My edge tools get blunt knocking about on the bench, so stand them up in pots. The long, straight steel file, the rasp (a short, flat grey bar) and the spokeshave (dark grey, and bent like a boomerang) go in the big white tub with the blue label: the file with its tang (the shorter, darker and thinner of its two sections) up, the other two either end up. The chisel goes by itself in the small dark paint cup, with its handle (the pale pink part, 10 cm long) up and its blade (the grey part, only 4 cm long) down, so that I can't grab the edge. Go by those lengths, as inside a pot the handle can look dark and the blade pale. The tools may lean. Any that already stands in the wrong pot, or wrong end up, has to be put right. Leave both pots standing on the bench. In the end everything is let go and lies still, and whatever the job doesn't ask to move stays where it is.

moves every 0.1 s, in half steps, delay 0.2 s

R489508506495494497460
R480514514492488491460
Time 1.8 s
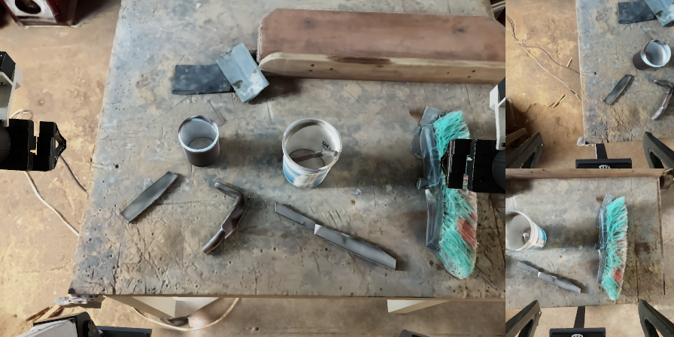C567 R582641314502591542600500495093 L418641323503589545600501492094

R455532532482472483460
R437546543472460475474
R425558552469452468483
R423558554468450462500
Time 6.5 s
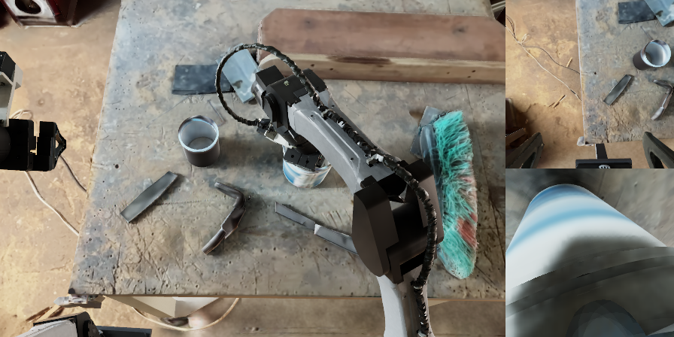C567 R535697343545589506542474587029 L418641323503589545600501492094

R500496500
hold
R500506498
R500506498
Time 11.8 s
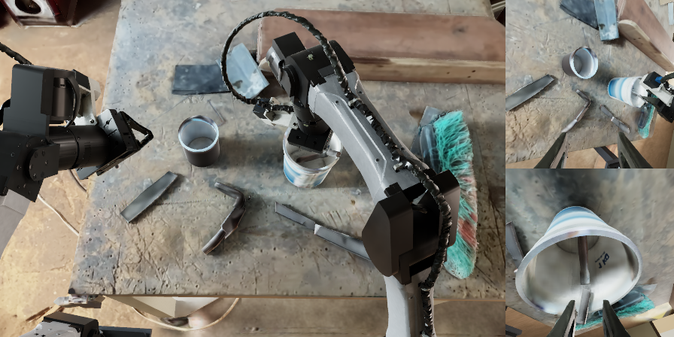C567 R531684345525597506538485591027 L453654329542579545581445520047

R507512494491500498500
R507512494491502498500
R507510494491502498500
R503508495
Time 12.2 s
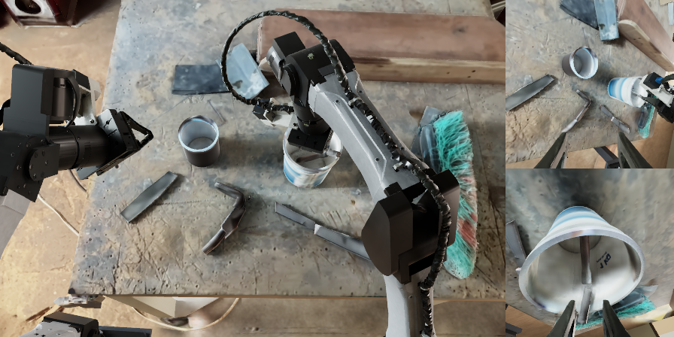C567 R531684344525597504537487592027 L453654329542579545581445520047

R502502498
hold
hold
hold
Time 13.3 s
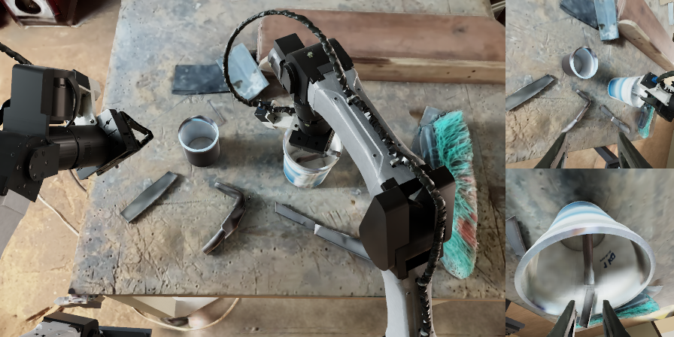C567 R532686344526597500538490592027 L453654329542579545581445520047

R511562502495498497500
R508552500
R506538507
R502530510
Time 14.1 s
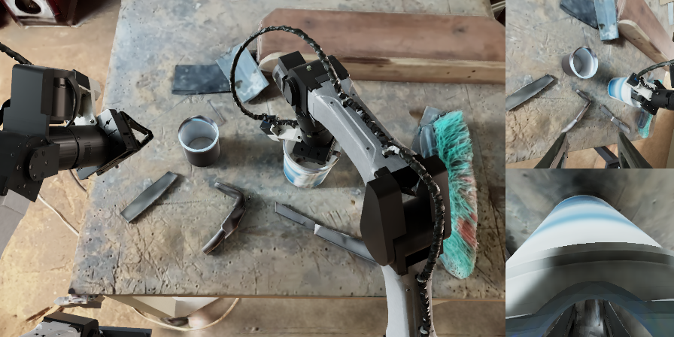C567 R535698343527596495538494592027 L453654329542579545581445520047

R502506502
R504504499
R504504499
R504504499
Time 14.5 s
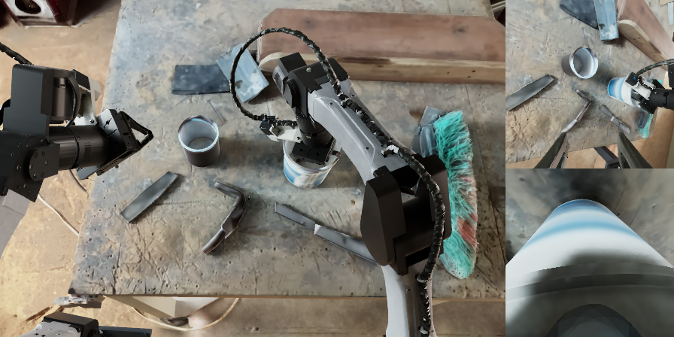C567 R534699344527596496538493592027 L453654329542579545581445520047

R505504497
R505502497
R507500494
R505494497
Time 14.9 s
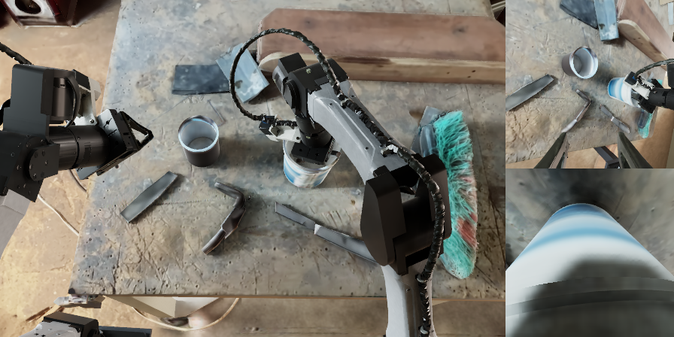C567 R534700344526597496538493592027 L453654329542579545581445520047

R505492497
R505492497
R505494497
R504494497
R504494497500500500473
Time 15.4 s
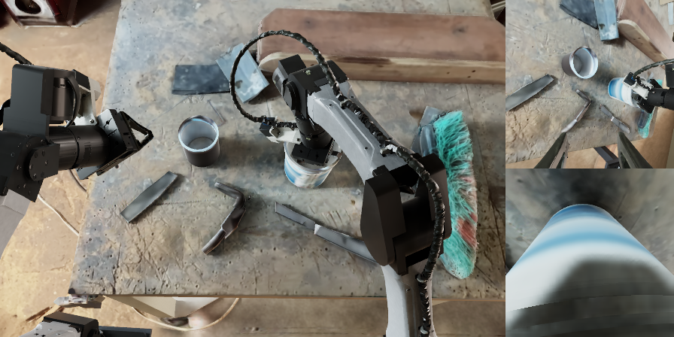C567 R534701344526596496538493592027 L453654329542579545581445520047

R502494498500500500473
R502494498500500500488
R500494498500500500488
R500494498500500502488
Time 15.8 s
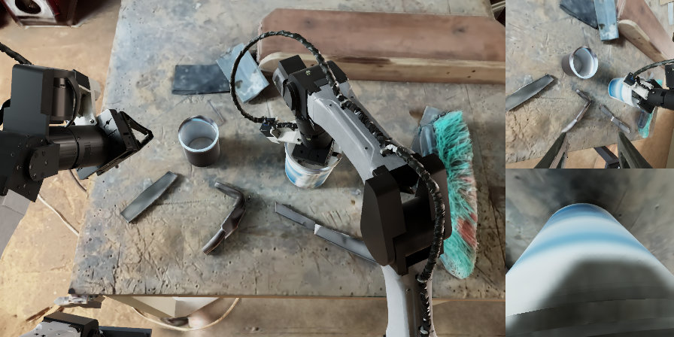C567 R535701344527596496537493592013 L453654329542579545581445520047

R500494500
R498496502
R496496503
R496498503
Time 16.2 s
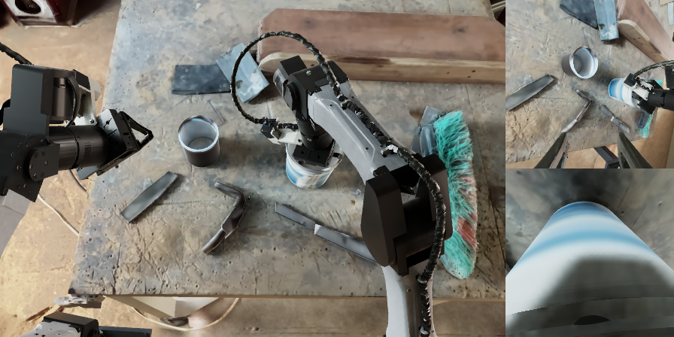C567 R535701343528596496537494593013 L453654329542579545581445520047

R495498503
R495498503
R496498503
R496500503
R496500503
R496500503
R497500505
R499500504
R499500504
R497490505
R495480503507500503490
R492456502511498504490
R489436498518498507490
R491418487520496508490
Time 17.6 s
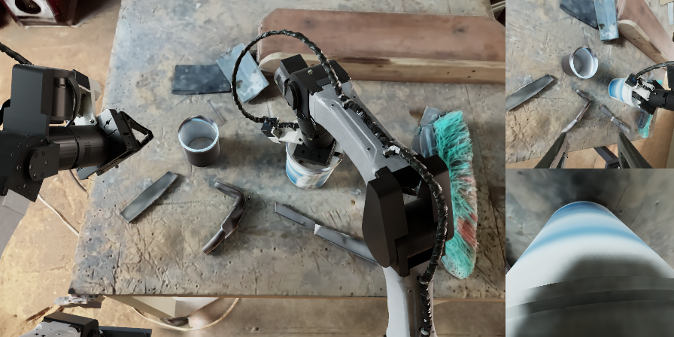C567 R535699343527596497537493592013 L453654329542579545581445520047

R493414477520496508490
R495404464522496510490 L515502505500498492500
R495398456525494511490 L531504512502496481500
R478386451531490520490 L564508524502492461500
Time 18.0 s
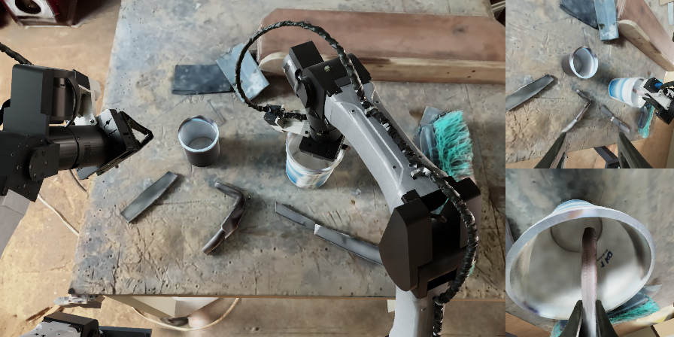C567 R536684342522597509538483591013 L453654329542579545581445521047

R458376455535488530490 L590512533502488442500
R434416477522488549490 L606504541504486430500
R416464501507490566490 L612492550506484421500
R408508527493490577490 L609476555508482421500
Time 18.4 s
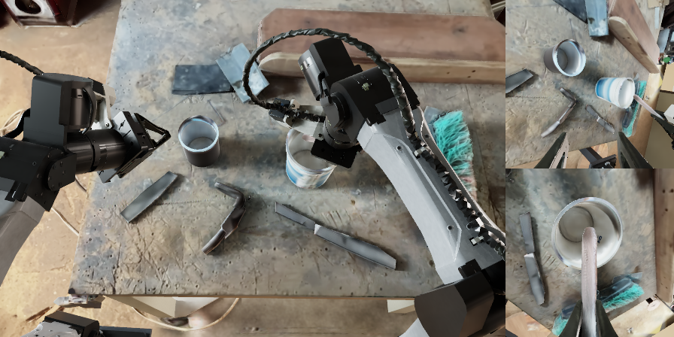C567 R534663334510596527537471588013 L462659330553571546569433525047

R405528544488492582490 L605466556510484420500
R410518549490492580490 L590464553510486429500
R412510549491490577490 L579468547509488435500
R421502545493488567490 L561468539507490445500
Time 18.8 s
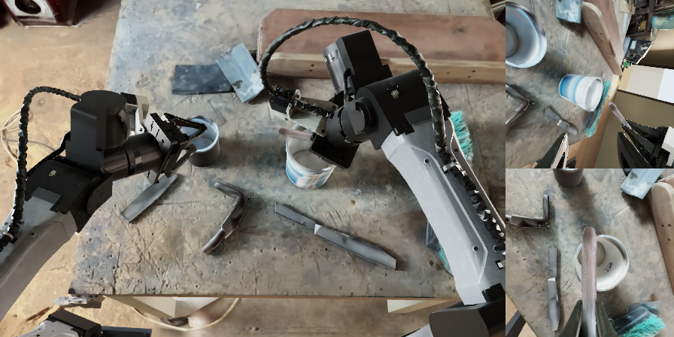C567 R527661334478594526543485589013 L477662335570550551540413530047

R434496536494490560490 L552468532508492451500
R445494530497490546490 L536470525509492463500
R453494522497492537490 L524478520507494472500
R463500520499494525490 L513482516507494482500
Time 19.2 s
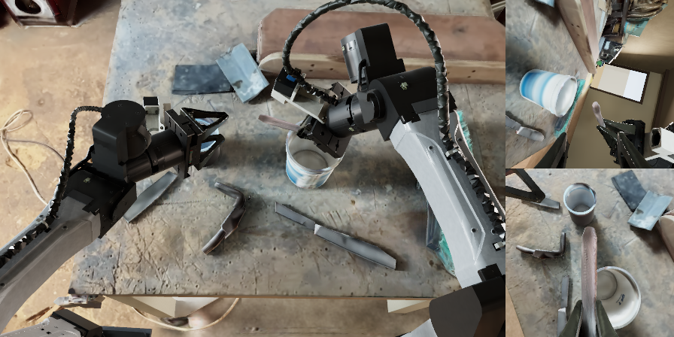C567 R520660338452585522542500591013 L487662339578531554516406531047

R471508518498496519490 L507490513504496491500
R477512517497496513490 L504500509503496495500
R479512517498498511490 L504506507
R481512518498498509490 L503508505
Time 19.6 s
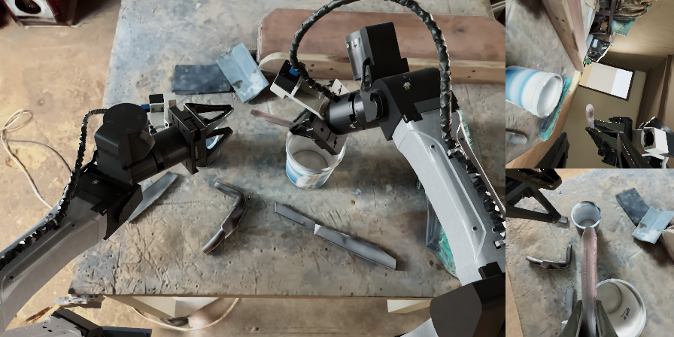C567 R518658338444580521540504591013 L489658341580523556507405529047

R483512516497498507490 L501512506
R488508511 L501512506
R493500504 L499506506
R496492501
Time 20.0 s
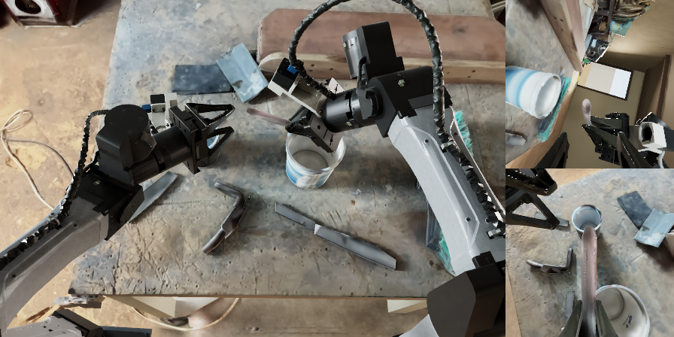C567 R516660340441578519540507592013 L490659341580522556506404529047

R498492500
R500494500
R500494500
R500494500
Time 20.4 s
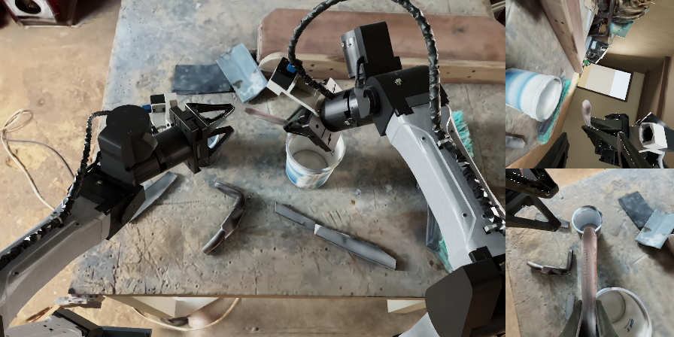C567 R515661341440578519539508592013 L489659342579522557506404528047

R500494500
R500494500
hold
hold
hold
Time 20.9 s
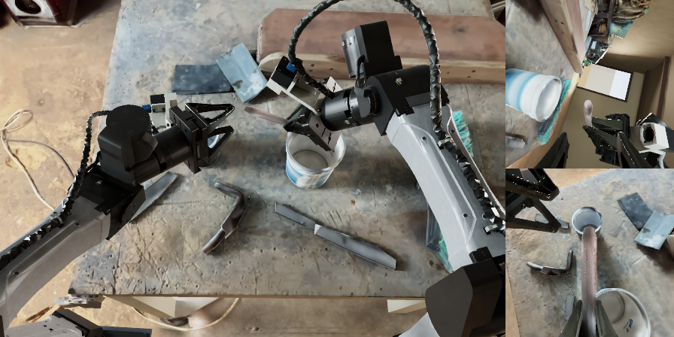C567 R515660341440578519539507592013 L489659342579522557506404528047

hold
L508502500
L515504503500498500500
L533510512500494502500
L545510521500490500500
L548504533502490500500
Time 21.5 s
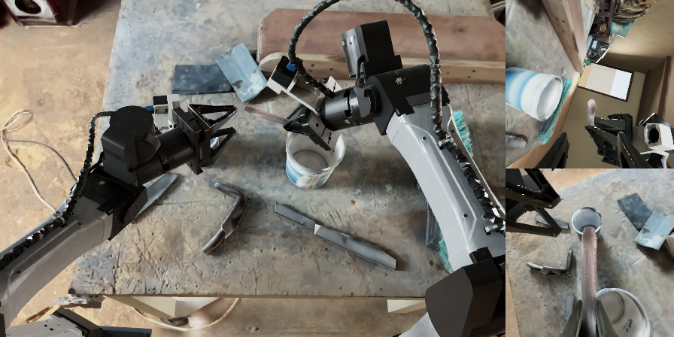C567 R515660341440578519539507592013 L491661341579523557507405529047

L542490545505490497500
L529478543507492494500
L521476534507494494500
L515478523507496494500
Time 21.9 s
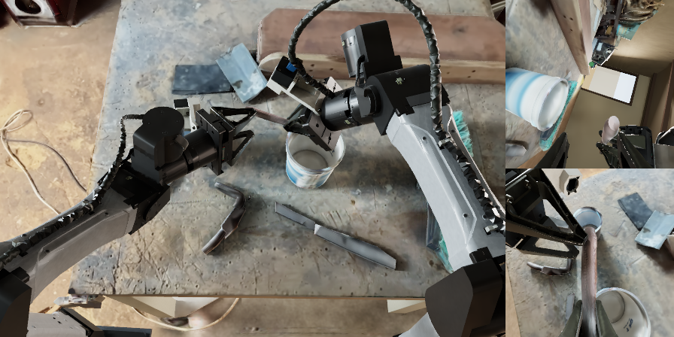C567 R515660341440578519539508592013 L499666344577526557509406532047

L512478518505496495500
L507480513505498497500
L504478511505498497500
L504478509505498497500
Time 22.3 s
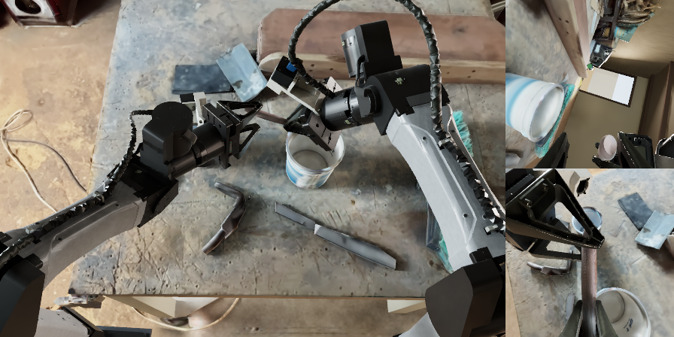C567 R515660341440578519539508592013 L501666347577525559508405531047

L504480509
L504480509
L504484507
L501492504
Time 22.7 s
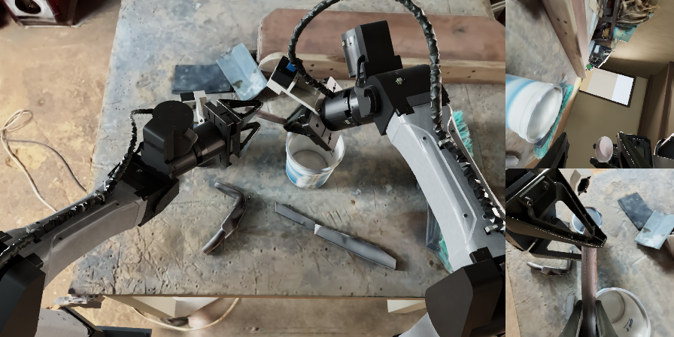C567 R515660341440578519539508592013 L501665347577524559507405530047

hold
hold
L500502500498500500460
L500500500498500500460
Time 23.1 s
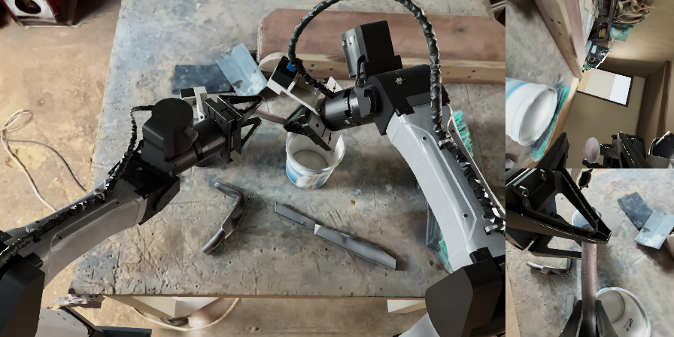C567 R515660341440578519539507592013 L501663348577523560506404528047

L500500500498500500474
L500500500500500500488
L500500500500500500489
L500500500500500500489
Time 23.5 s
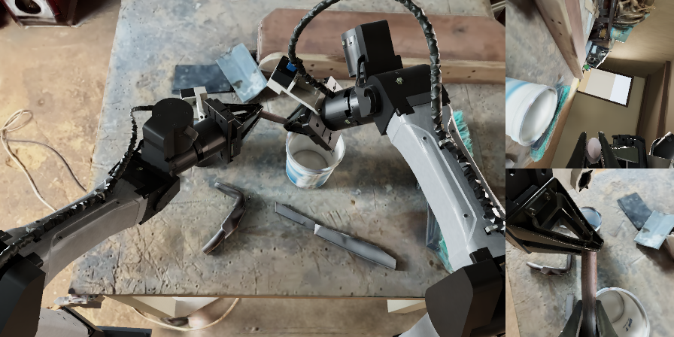C567 R516660341440578520539507592013 L501663348577523560506404529012

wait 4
R500500500500500500534
R500500500500500500534
R500500500500500500526
hold
hold
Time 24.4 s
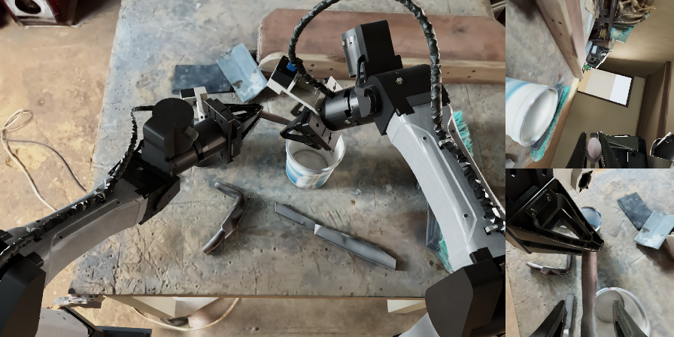C567 R516660341440578520539507592045 L501663348576523560506404529012

hold
R507492496
R515484493
R530464486 L486492503504500507490
R545450481 L473486508507500513490
R568438472498506500500 L440470516517500531490
R579438459494512499500 L411454522526500546490
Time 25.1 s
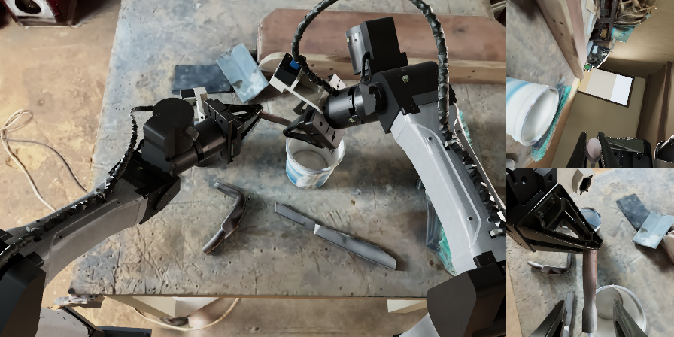C567 R517658341441578520539507592046 L501664348576524560507405529012

R599450445485532495500 L389450527536502558490
R614464438480548492500 L386462523538506568490
R624482436475564489500 L394496520534510575490
R628498437473576487500 L399520517529512580490
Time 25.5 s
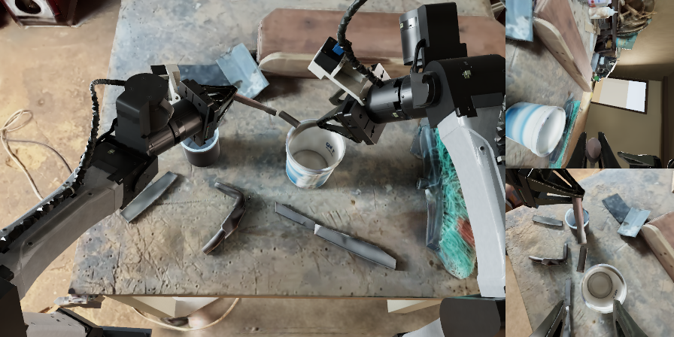C567 R531644337444578529550504587046 L487656355568531567526405518012

R626518439471582488500 L405528513527512580490
R627528443469586488500 L409524515527512580490
R626530448471588488500 L418522517525512574490
R626530450473588487500 L424524518522510569490
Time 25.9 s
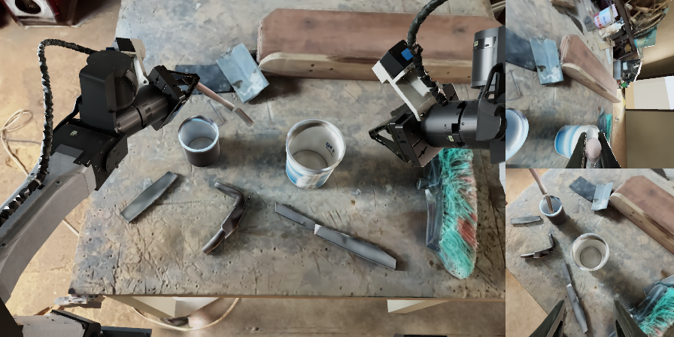C567 R551638327461582542577505563046 L471656360556544571558419505012

R615532452475580489500 L436526515518508558490
R605530454478574490500 L446530515512506551490
R586530462480562492500 L459526510510504539490
R573528469482554493500 L467518509508504529490
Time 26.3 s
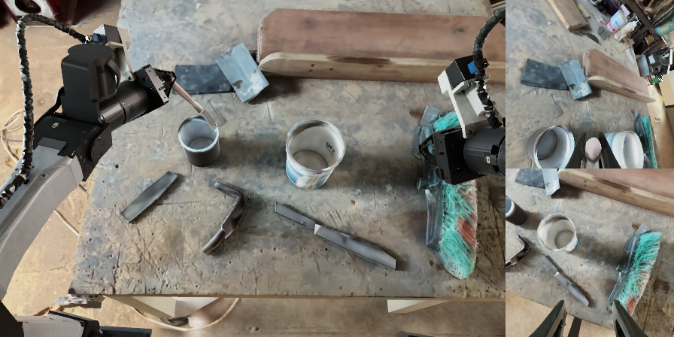C567 R569638320484587547596503526046 L461657363544551574579440495012

R556526476485540495500 L477510507506502519490
R543526481487530497500 L482508504502502512490
R528524488489520498500 L488508502500500508490
R519524492489514498500 L490508500
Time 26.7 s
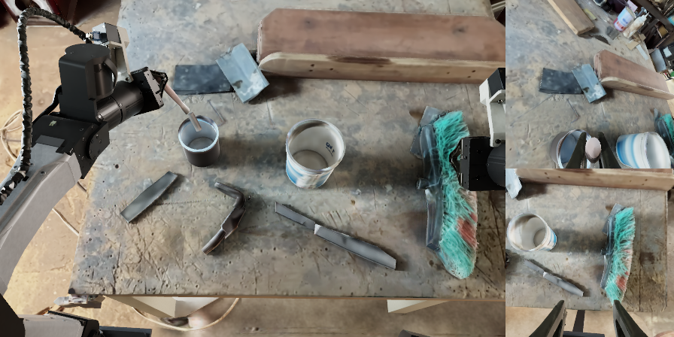C567 R579639315498589545600501503046 L458659364539553575586450491012

R513522495490508500500 L490506502
R511522496492506500500 L492504502
R510520498492506500500 L492502502
R508520498492506500500 L494500501
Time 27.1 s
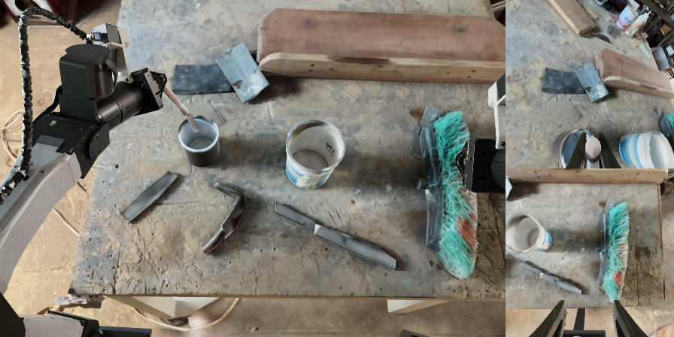C567 R581639314501590545600500498046 L457660364538554575587452491012

R508516500494504499500
R506514501494502501500
R504510501
R503506504
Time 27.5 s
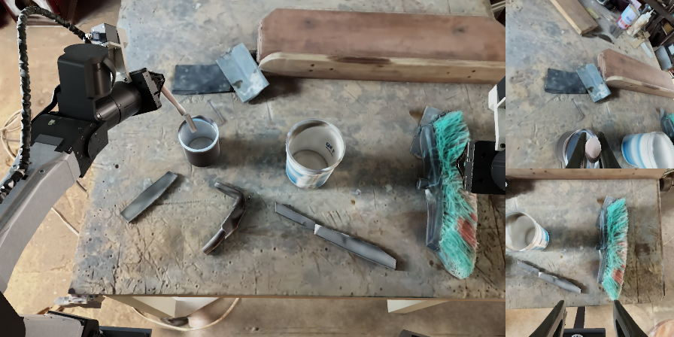C567 R582641314502590543600500496046 L456660364537555575588453491012

R498504502
hold
hold
hold
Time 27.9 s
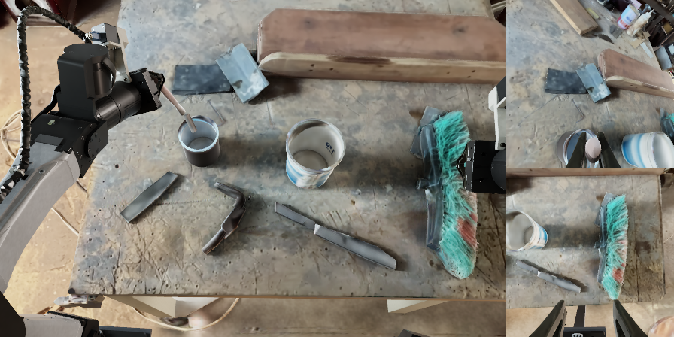C567 R582642314502591541600500495046 L456660364537555575588453491012

L502506500504500499490
L504514499510498500490
L508534498518496500490
L509552496525494501490
L515560495522496500490
L522552498522498498490
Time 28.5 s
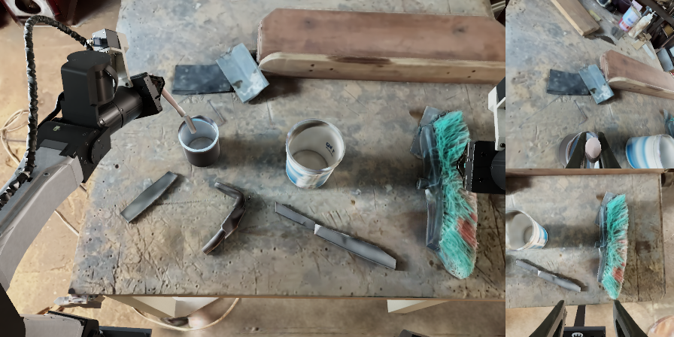C567 R582642314502591541600500495046 L456665364535554577588454492012

L525548503522498496490
L525560503515498495490
L522560500511498496490
L518548498509498494490
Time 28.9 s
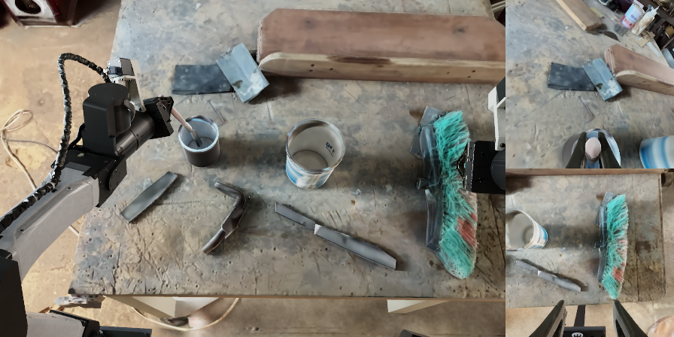C567 R582642314502591541600500495046 L458677362534550580589456490012

L514528499511498494490
L512516500511498494490
L510512498509498494490
L509512494505500495490
